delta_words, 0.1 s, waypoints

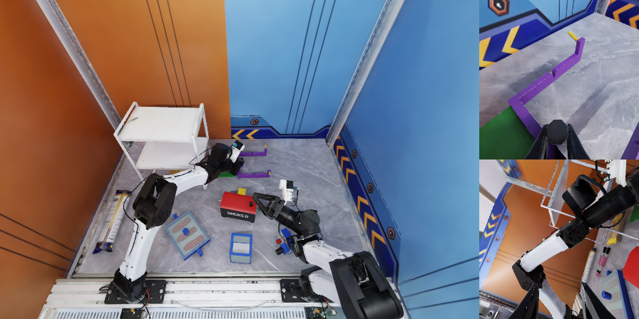R 55 647 374, -83 -19 52, 1 94 35, 42. L 1 781 645, 60 52 61, 72 -3 -69, 18. Camera 879, 0 76 64, 100 1 0

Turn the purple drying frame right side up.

R right 0 tipaway 0 L left 6 down 40 away 1 tipaway 2 cw 2 tipleft 1 close 18
